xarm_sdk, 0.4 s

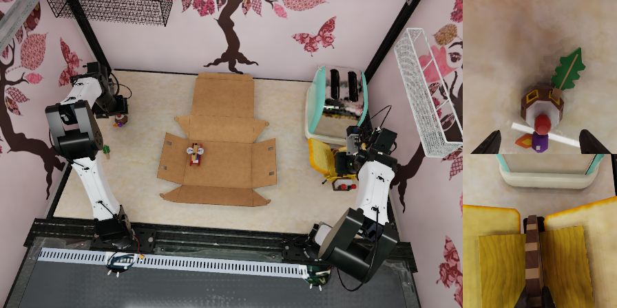R 262 -388 128, 52 5 -85, 6 -100 -3, 9. L 460 437 56, 25 7 -97, 26 -97 0, 69. Camera -184 -35 915, 50 1 -87, 6 -100 2
right.set_servo_cartesian([262.4, -387.9, 128.2, -178.3, -31.4, 2.5])
right.set_gripper_position(87)
left.set_servo_cartesian([459.7, 437.1, 56.4, -179.9, -14.9, 15.0])
left.set_gripper_position(647)

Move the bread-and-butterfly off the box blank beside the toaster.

right.set_servo_cartesian([269.9, -406.4, 105.0, -179.5, -31.8, -0.7])
right.set_gripper_position(0)
left.set_servo_cartesian([459.7, 437.1, 56.5, -179.9, -15.0, 14.9])
left.set_gripper_position(652)
